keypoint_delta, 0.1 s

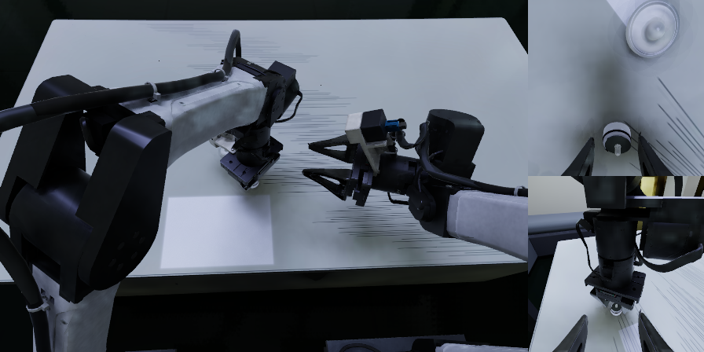R 90 415 250, -94 15 29, 30 2 95, 45. L -10 538 282, -1 100 -1, 64 1 77, 39. Camera 561, 2 88 47, 100 -3 0

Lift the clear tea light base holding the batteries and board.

R500500500499500496501500504 L500500500495500494505500506
